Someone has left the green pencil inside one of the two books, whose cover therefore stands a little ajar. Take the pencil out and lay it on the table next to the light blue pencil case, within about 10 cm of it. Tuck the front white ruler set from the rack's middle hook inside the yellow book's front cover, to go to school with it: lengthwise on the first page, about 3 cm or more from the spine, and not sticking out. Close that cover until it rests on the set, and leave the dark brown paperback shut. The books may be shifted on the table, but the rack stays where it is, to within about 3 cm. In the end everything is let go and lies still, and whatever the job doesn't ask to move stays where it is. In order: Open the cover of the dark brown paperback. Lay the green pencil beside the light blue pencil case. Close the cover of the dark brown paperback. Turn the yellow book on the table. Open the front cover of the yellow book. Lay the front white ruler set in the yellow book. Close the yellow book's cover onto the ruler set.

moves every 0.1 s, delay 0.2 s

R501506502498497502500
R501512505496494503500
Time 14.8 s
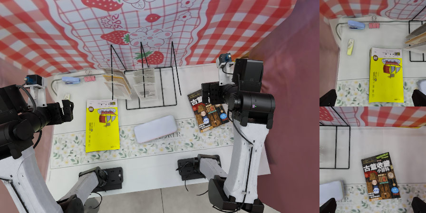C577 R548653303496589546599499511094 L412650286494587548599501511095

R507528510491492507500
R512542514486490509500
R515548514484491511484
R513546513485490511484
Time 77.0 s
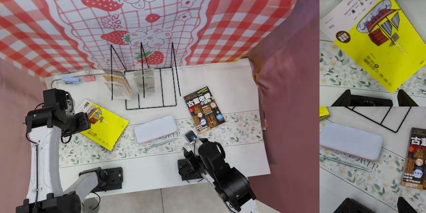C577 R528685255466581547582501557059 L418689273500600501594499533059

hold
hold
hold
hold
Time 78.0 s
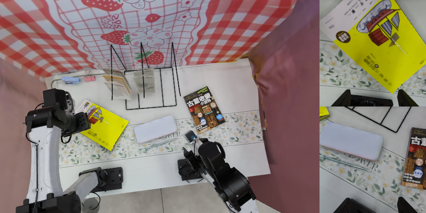C577 R528685255466581547582501557059 L418689273500600501594499533059

done
